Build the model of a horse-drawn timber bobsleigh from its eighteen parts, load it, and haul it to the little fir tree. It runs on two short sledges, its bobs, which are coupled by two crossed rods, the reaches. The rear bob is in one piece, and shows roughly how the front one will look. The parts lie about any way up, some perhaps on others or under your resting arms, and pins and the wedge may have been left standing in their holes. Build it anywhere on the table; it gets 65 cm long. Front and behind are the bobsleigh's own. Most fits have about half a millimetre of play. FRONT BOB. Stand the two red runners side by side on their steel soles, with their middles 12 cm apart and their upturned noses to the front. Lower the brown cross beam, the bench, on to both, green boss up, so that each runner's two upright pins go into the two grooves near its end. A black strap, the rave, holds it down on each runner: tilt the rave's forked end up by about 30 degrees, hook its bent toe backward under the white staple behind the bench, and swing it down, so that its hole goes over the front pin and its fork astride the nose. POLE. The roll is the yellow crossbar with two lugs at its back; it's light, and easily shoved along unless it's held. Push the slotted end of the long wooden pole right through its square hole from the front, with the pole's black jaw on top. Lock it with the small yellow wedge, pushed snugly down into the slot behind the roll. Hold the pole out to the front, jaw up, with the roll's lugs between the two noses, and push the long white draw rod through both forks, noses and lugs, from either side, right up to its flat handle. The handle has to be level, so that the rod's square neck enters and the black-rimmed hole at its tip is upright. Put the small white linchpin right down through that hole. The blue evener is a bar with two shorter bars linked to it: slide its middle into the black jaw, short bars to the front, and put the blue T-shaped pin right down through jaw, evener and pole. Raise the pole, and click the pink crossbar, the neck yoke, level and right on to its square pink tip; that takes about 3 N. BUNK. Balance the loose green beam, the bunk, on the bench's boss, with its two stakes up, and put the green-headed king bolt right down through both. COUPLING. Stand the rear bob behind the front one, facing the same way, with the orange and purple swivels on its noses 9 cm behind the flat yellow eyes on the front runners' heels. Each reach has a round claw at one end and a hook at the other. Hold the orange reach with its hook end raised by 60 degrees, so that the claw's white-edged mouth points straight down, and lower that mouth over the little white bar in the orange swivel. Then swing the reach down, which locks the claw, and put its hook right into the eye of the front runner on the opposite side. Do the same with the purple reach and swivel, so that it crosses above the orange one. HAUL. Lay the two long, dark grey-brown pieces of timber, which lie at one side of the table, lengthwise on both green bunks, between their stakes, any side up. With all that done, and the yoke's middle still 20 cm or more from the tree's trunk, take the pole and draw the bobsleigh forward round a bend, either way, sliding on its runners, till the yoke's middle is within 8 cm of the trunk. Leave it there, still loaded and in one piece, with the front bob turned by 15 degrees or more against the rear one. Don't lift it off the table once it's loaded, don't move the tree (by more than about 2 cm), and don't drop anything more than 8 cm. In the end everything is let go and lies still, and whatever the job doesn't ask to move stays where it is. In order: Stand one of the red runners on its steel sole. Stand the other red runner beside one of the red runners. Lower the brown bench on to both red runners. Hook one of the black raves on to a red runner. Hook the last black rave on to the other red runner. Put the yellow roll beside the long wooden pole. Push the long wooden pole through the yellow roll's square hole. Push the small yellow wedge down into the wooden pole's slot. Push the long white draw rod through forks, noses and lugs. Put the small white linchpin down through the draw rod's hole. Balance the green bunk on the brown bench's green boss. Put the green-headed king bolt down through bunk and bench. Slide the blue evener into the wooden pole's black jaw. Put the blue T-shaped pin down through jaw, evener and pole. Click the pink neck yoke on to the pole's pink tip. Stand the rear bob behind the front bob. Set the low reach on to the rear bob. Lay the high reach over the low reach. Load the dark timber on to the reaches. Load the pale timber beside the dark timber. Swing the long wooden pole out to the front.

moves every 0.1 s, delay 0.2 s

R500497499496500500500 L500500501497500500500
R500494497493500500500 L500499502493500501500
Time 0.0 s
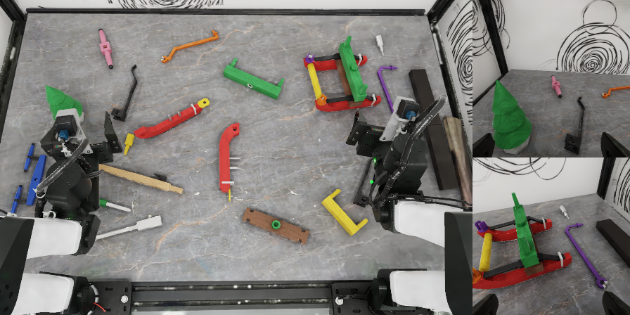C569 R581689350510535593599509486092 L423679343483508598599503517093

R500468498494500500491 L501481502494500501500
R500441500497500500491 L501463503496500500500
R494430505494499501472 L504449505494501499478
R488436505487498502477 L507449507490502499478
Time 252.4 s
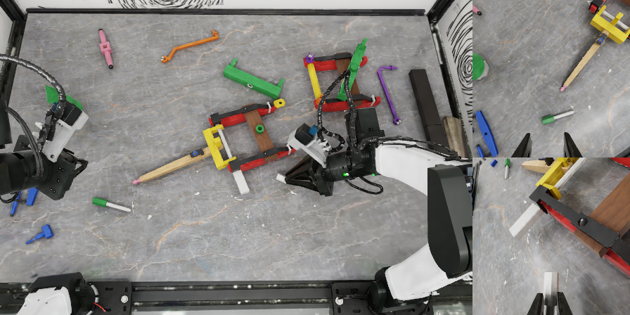C569 R530703315418556495524543587012 L432662313527584547585501448028

R491512484512489505490
R496506496507494504490
R497503497503497504490
R498497497501498503490
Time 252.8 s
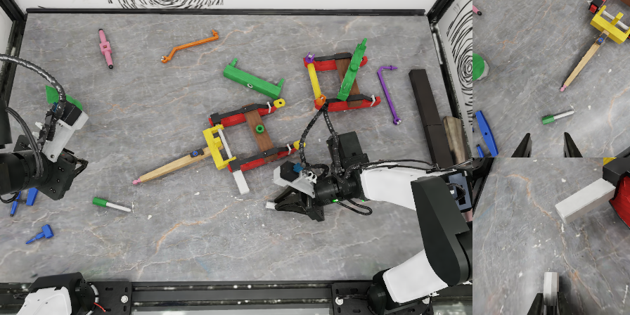C569 R525709304418556488506528596012 L432662313527584547585501448028

R499498496
R499498495
R499498494498498502490
R499498494498498502490
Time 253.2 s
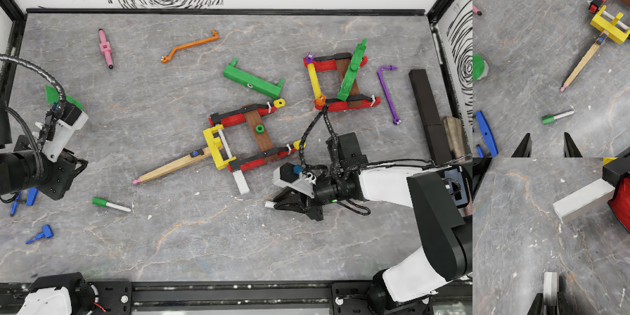C569 R525710305417556490504525597012 L432662313527584547585501448028

R499498495498499502490
R499498496
R499498496
R499498497
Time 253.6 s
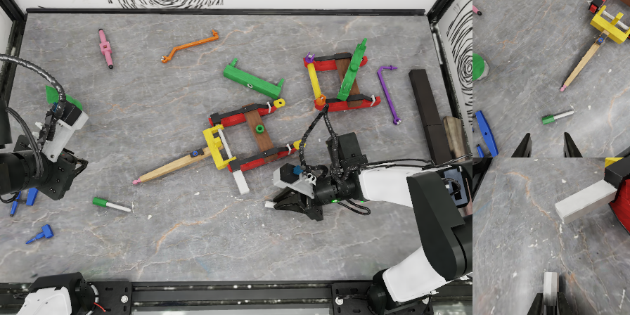C569 R525710305417555490503523597012 L432662313527584547585501448028

R499498498
R499498499
R499498500
hold
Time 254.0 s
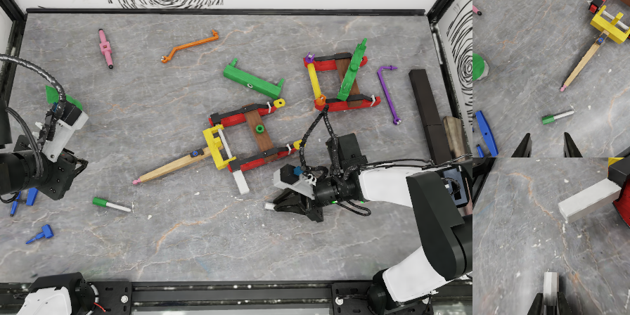C569 R525710304417555488503525597012 L432662313527584547585501448028

hold
R501501501
R501504502
R501504502
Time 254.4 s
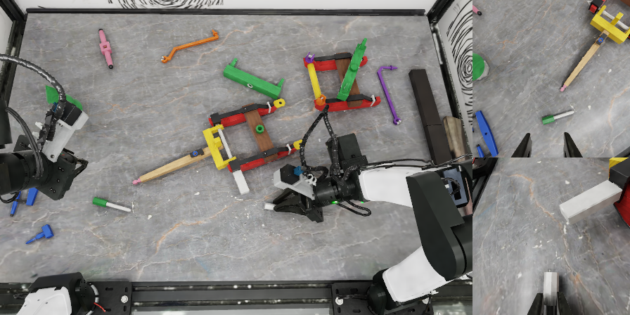C569 R525710304417554488503525597012 L432662313527584547585501448028

R500503501
R501503502
R501503502
R502503502
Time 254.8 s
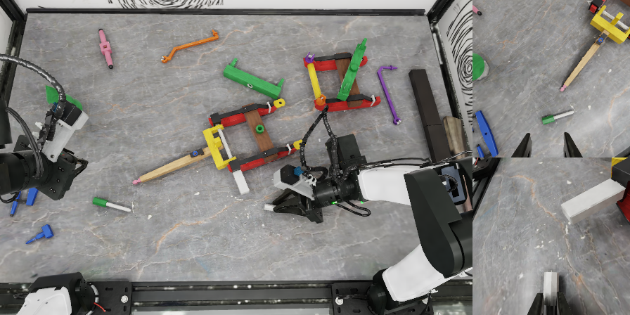C569 R525710304416553487502527596012 L432662313527584547585501448028

R502503502
R501503502
R501503502
R502503502
R502503502
R502502502
R502502502
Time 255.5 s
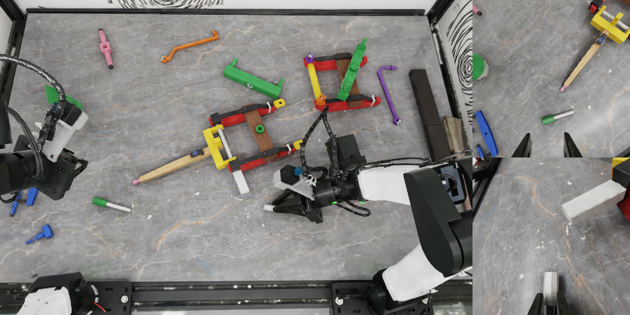C569 R524710303416552487501527596012 L432662313527584547585501448028

R502502502
R502502502
R502502502
R501502502
R501502502
R501502502500501498514
R501502501500501498512
R501502501500501498510
hold
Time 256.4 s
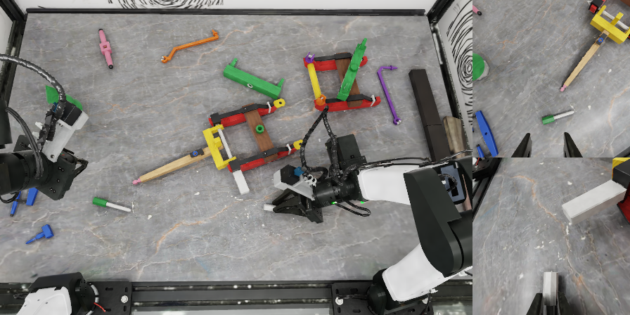C569 R525710304416553487502526596018 L432662313527584547585501448028

hold
hold
hold
hold
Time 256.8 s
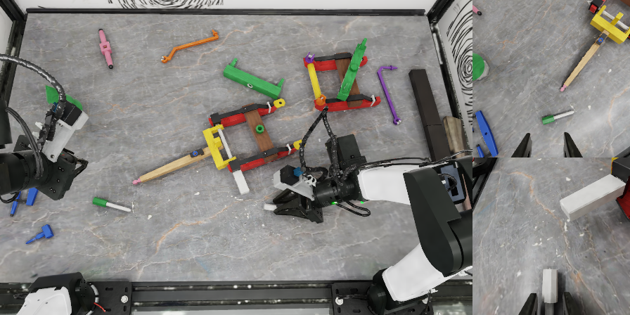C569 R525711304417554487502526597023 L432662313527584547585501448028

R506495496499499501500 L509501508500505501500
R513491491497497501500 L519502516500511502500
R524487496495500498500 L539506525500520503500
R531482499492503495500 L552506533502525504500
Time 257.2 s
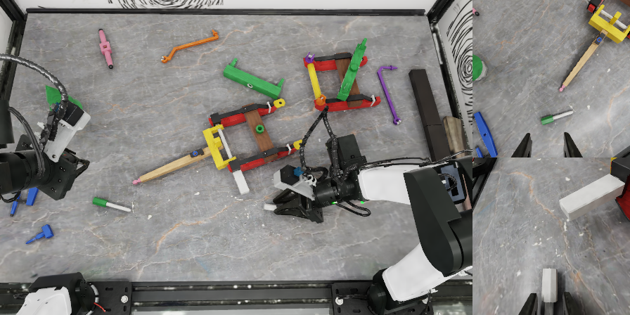C569 R526711304417554488503526596023 L434663313529584545584500445028

R538465516494512486500 L566508534504529505507
R542449529496520479500 L571509531505530505507
R548434530498529475500 L575511524506529504505
R553430524496536473500 L576514518506528504500
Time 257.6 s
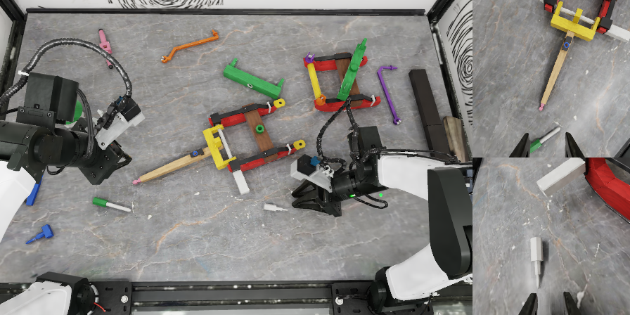C569 R537706309422563493515529595023 L453670319538588528564496423032

R556432507494541476500 L576518507506527504500
R556434497494543479500 L577520501506526503500
R550440487497541485500 L575522493506525502500
R544445482499537488500 L574524488506524502500
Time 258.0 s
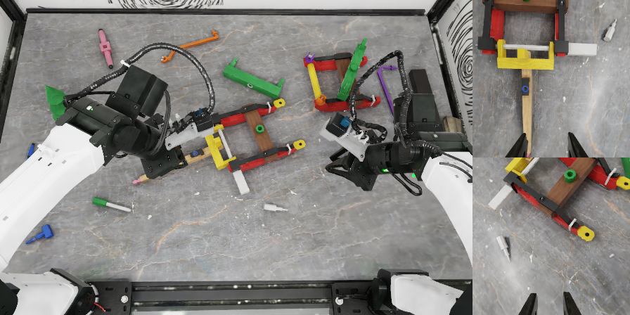C569 R553683320445580523553512584023 L479678320542590512534497406035

R532458481500529493500 L570525482506523502500
R522467484501522496500 L567526477506522501500
R511481489501513499500 L557524479506518500500
R504488494501507501500 L549523481506515500500
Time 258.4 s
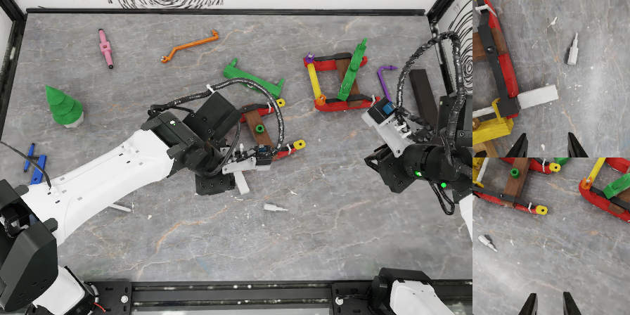C569 R567666316469586541580501559023 L503690311540592499506497400035

R500490499502503502500 L534520493505509499500
R498490501503501502500 L523519502505504499500
R496489502503500502500 L512510508505501499500
R496489503504499502500 L507503510504499499500
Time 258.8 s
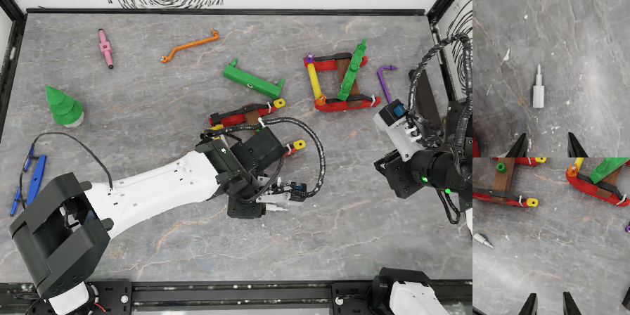C569 R570665314475587541585500552023 L516699301537593493489497401035

R496489503504499502500 L504500509504499499500
R496492502503498502500 L502500508503499500500
R496494501502498502500 L502500507
R496497501 L501500507
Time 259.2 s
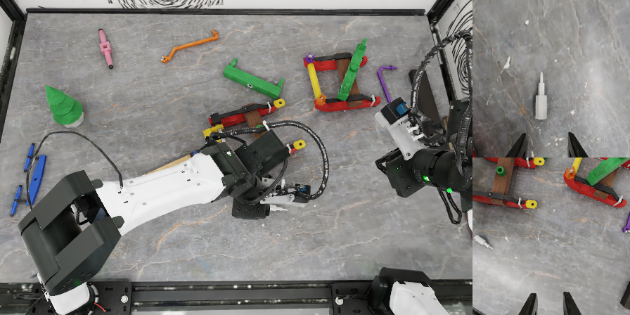C569 R570663314475587543586499551023 L518701302538592494489499401035

R497499500 L501500506
L502499505
L503498503
L502497502
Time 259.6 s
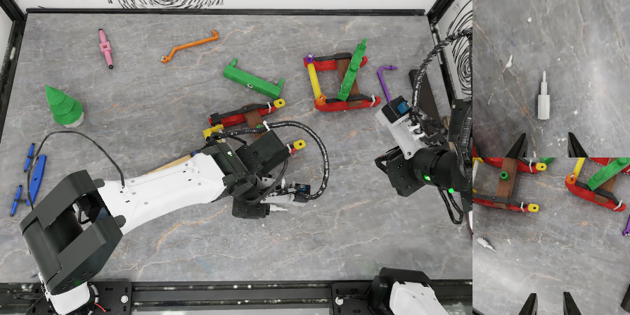C569 R569662314473586544585500552023 L518702303537593496489500401035

L501498501
hold
hold
L504507501501500501500
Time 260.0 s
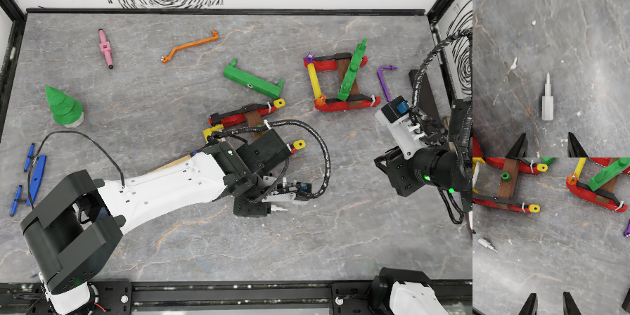C569 R569662314473586544585501552023 L519701304538593497489501401035

L509515502
L510522502501500502500
L510525499
L508521498
L507516499500500500500
L504510499
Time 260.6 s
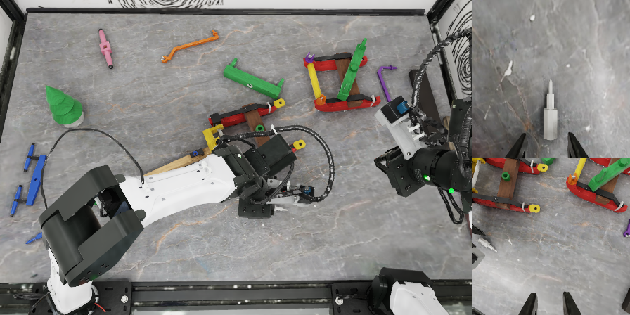C569 R569662314473586544585500552023 L521708304535593497488501401035

L501507499
L501503498499499500493
L501501498500499500493
L500501498499499500495
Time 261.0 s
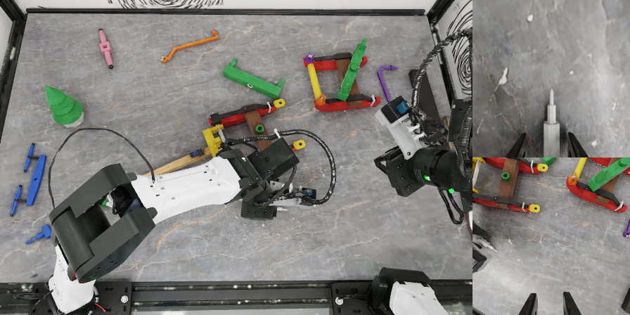C569 R569662314473586544585500553023 L522711304536593497488502401034

L500501498
L499501498
L499501498
L499501498499500501495
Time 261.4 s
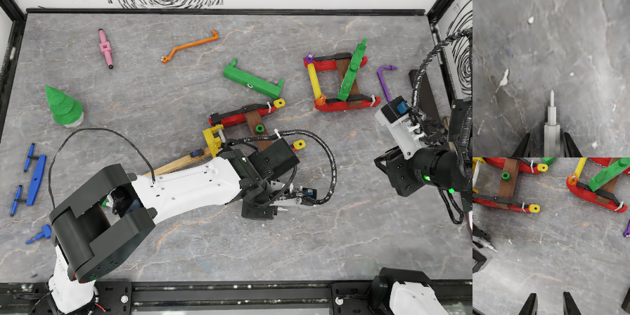C569 R569662314473586544585500553023 L523711304536593497488502401028

L499501498500500501495
L499501498
L499501499
hold
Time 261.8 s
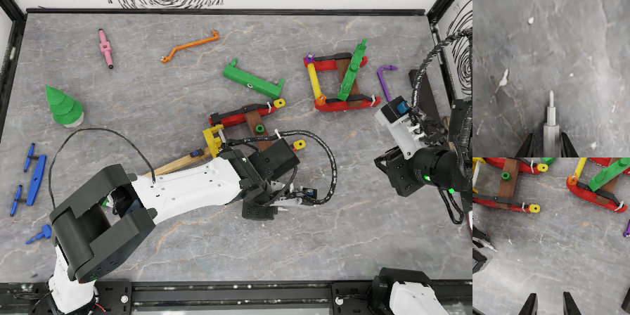C569 R569662314473586544585500553023 L523711304536593497488502401023

L498501500
L498501500500500500484
L498501500500500500484
L498501500500500500493
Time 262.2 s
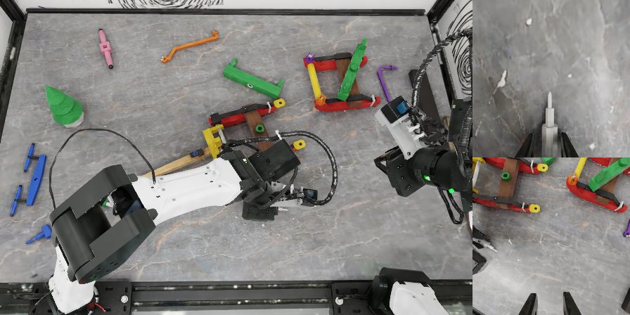C569 R569662314473586544585500553023 L523711304536593497488502401019

L498501500
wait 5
L499501499
hold
L499501499
hold
L499501499
L497489496497498502490
L495477494495496502490
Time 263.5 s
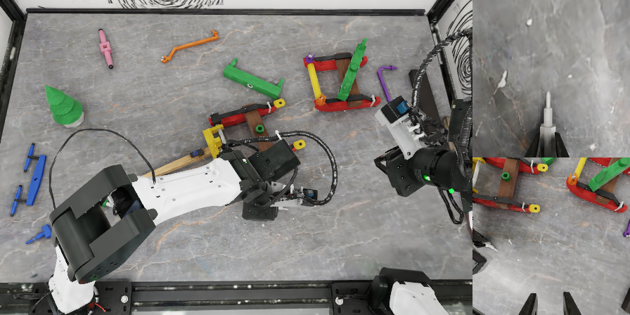C569 R569662314473586544585500553023 L523711304536593497488502401012

L495462503488484501490
L497446514482473499490
R493497510499506508500 L501433525478462496490
R485494519497511516500 L498430530474455495490
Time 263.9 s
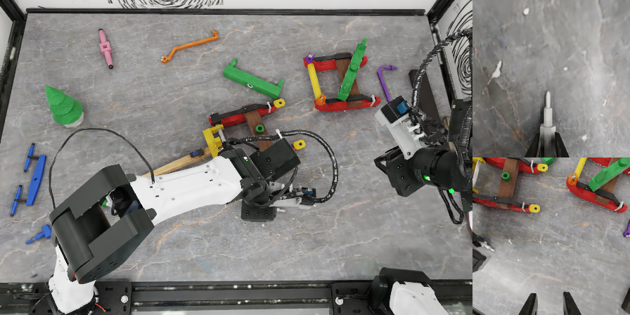C569 R569662314473586544585500553023 L521709304533594494495495400012

R474492536493517526500 L492435524470454496490
R465488549491521533500 L489440519468454497490
R456487558487524538500 L488446515467456497490
R451487561484526541500 L488451513467459497490
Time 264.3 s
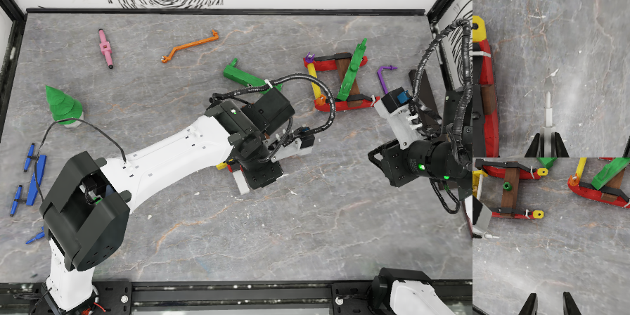C569 R565663319466585540589515543023 L521690316541591492536476410012

R447489560479526542500 L487461511467461498490
R445491558476526543500 L487467511466462498490
R442494553472524541500 L487474512465461498490
R440496549469522540500 L487475514464461497490
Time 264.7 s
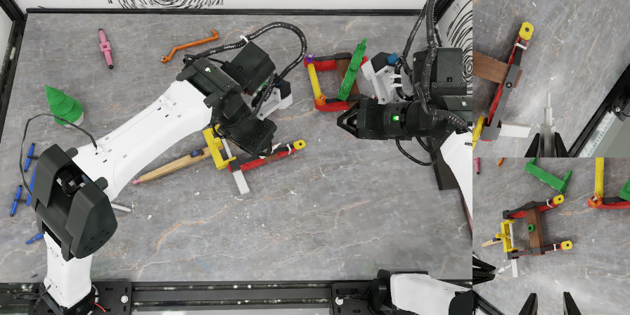C569 R552665336447578534585552513023 L517676324550586488567454442012

R439500545466519538500 L487479518463459496490
R439503541464518537500 L487482522462459495490
R440508534462515533500 L487489525461459495490
R441510528461512531500 L487494528460459494490
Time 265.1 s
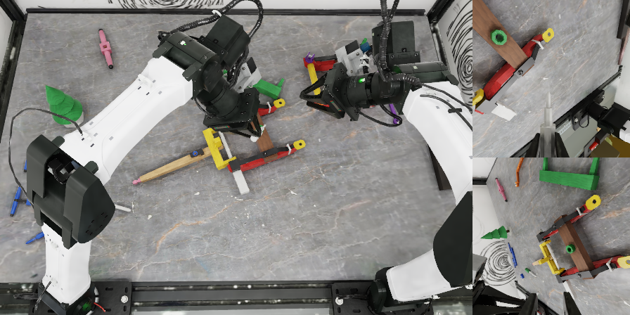C569 R535670351429566523561575474023 L511671331557581485580441489012

R448510522464509526500 L486502528459460493490
R454509517468507522500 L486506530459460492490
R465505511475504517500 L484514530458461491490
R472501508482502513500 L482521530456462491490
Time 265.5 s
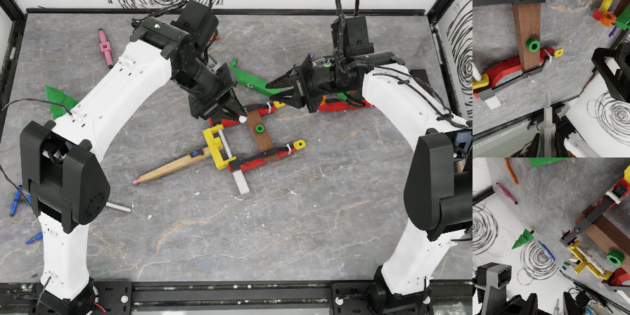C569 R519679358416554510537569437023 L504672341566573484571445544012

R482495505490501510500 L479524528456464490490
R489492504495500507500 L477523527457466490490
R492491503498499505500 L479519522463471490490
R494493502500499504500 L481516519468475490490
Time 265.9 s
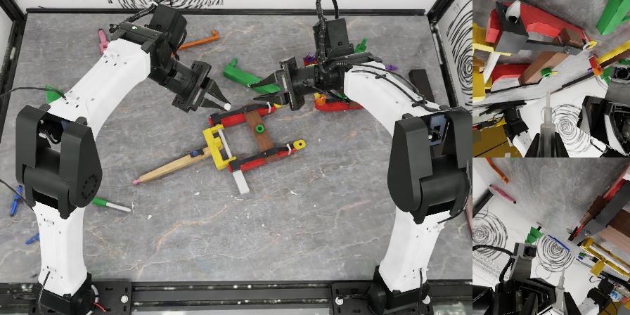C569 R512682360412547504527558424023 L496682351576563485542469585012

R494495502500499504500 L490515510477484491490
R495497500500498503500 L498516504484491492490
R495497500500498503500 L503510500490496494490
R496499500 L504503499493498495490
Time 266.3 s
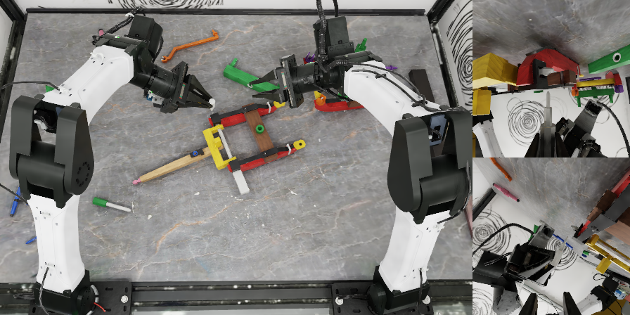C569 R511680361411545504526558423023 L488690356582556489518492598012

R498498500 L504496499495499495490
R499498501 L504494498496500495490
L504494497496500495490
L503495497495500495490
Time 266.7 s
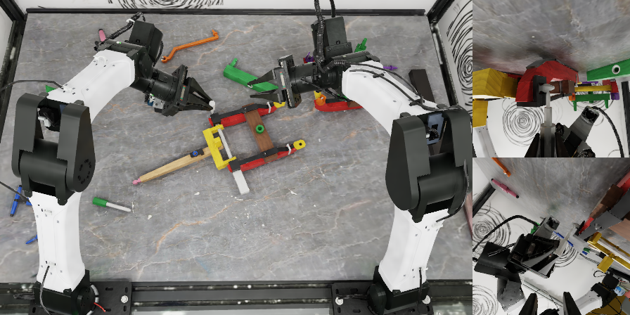C569 R510680361410543503526558423023 L488693357583555489516495599012

L503496497496500496490
L502498498497500498490
L501498499
hold
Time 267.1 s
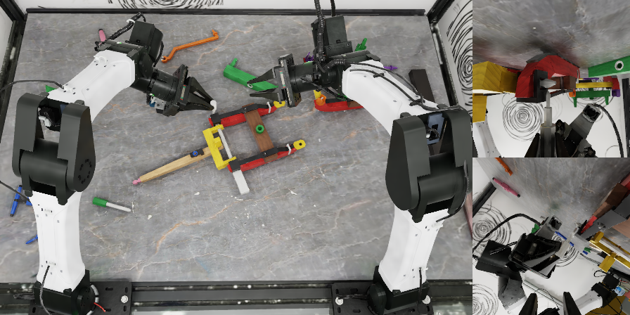C569 R510680361410543503525559423023 L489692356585552488516497599012

hold
hold
hold
hold
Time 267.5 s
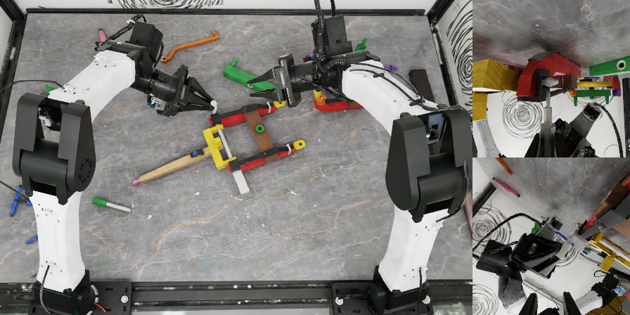C569 R510680361410543503525559423023 L489692356585551488515498599012

hold
hold
hold
hold
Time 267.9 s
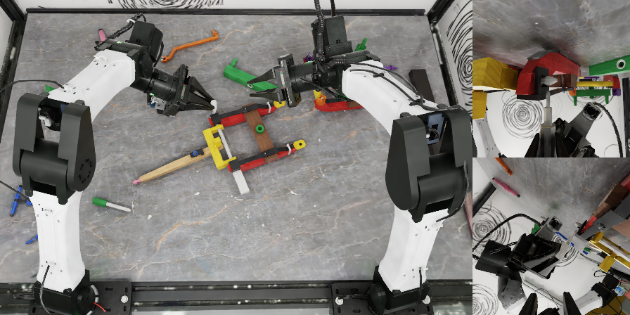C569 R510680361410543503525559423023 L489691356585551488515498599012

L499501500
L499501499500501500490
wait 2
L499501499500502500490
hold
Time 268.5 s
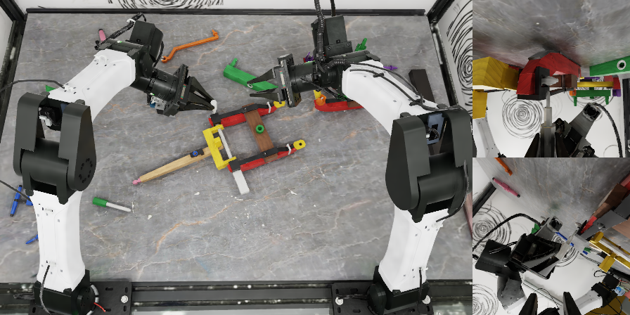C569 R510680361410543503525559423023 L489691356585551487515499599012

hold
L499501498
L499501499500501500490
hold
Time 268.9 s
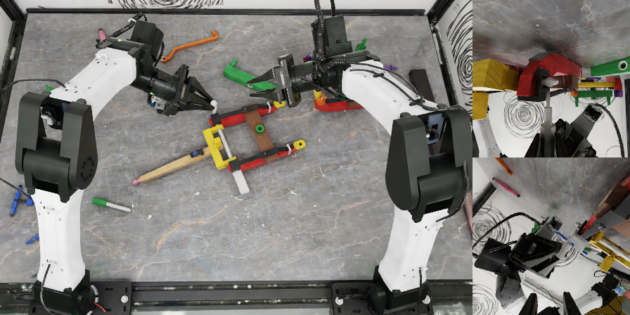C569 R510680361410543503525559423023 L489692356585551486517499599012

L499501500499501501490
hold
hold
L499501499499501501490
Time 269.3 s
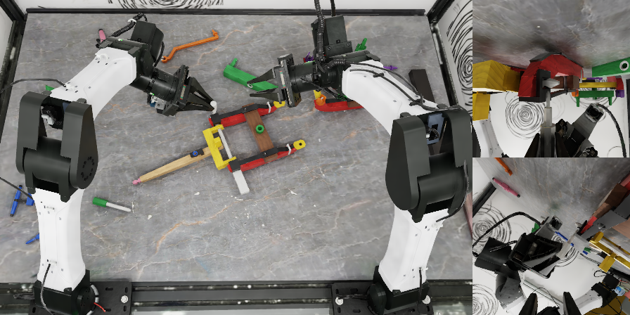C569 R510680361410543503525559423023 L489692356585551485518499598012

hold
hold
L499501499500502501490
hold
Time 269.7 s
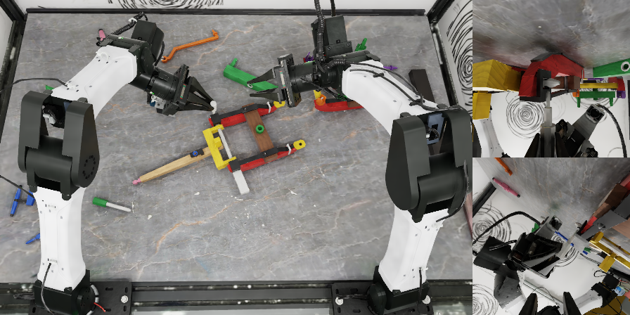C569 R510680361410543503525559423023 L489692356584551484519500598012

hold
L499502500
hold
hold
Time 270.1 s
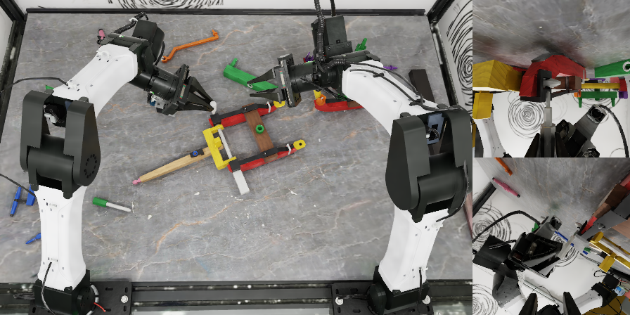C569 R510680361410543503525559423023 L489692356584552483520500598012

hold
hold
hold
L500502501
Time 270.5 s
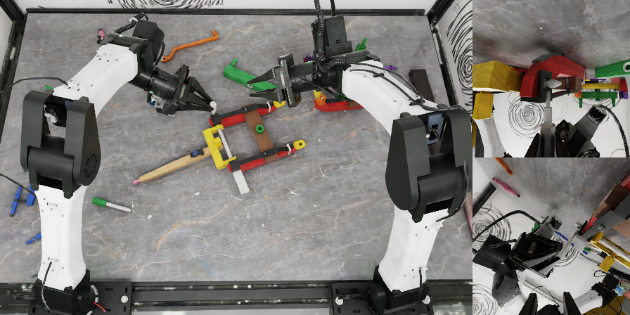C569 R510680361410543503525559423023 L489692356584552482521500598012

L500502501
L500503501
L500503501
L500503501
L500504501
L501506501
L501507502
L501509502
L501510501
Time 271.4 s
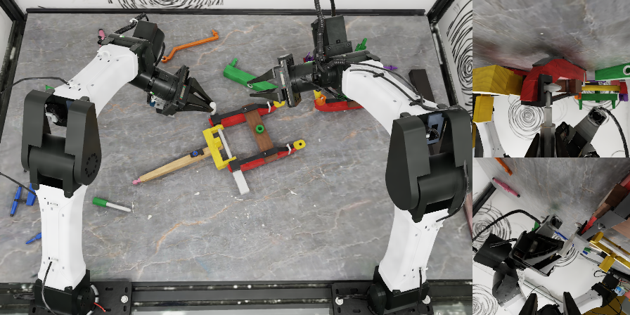C569 R510680361410543503525559423023 L489693356584552482521500598012

L502511500
L502513499
L502513499
L502513498
L502512498
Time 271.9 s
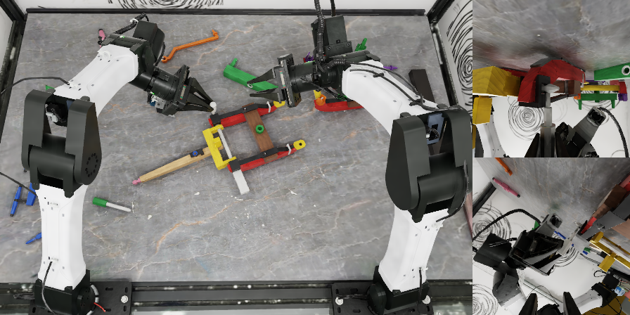C569 R510680361410543503525559423023 L489693356584552483520499598012

L502511498
L502511498
L502509498
L501505498
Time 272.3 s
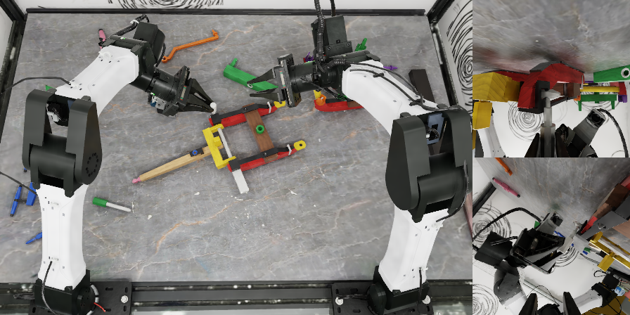C569 R510680361410543503525559423023 L489695356584552483521499598012

L501502499
hold
hold
hold
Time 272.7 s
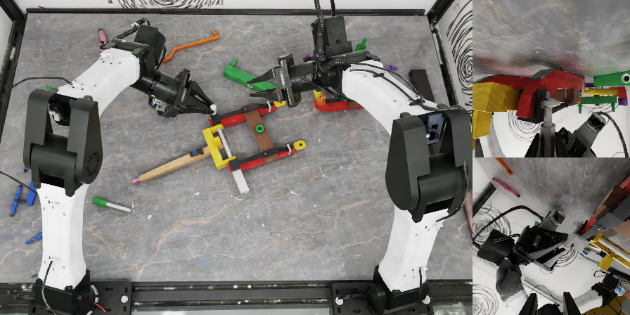C569 R510680361410543503525559423023 L489696356584552483520499598012

hold
hold
hold
L500499499499499500514
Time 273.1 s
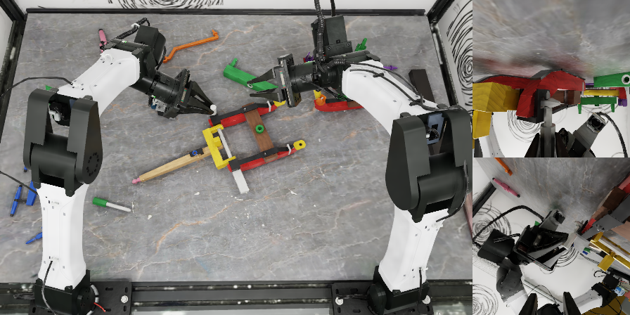C569 R510680361410543503525559423023 L489697356584552483520500598012

L500499499500499500512
L500499499500500500510
L501495502
L501493503
L501493503
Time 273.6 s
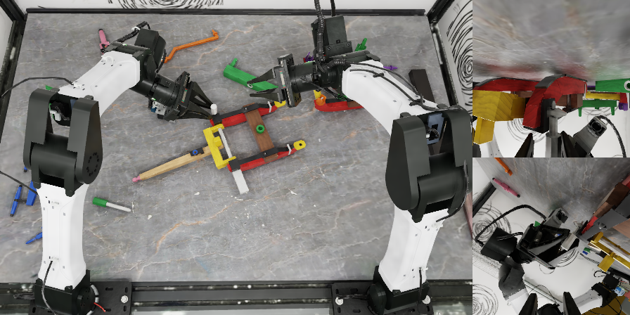C569 R510680361410543503525559423023 L489698355584552483519502598024

L501494502
L500495501
R502504502509497496500 L489492500501501500500
R504508504517494493500 L478488501502503500500
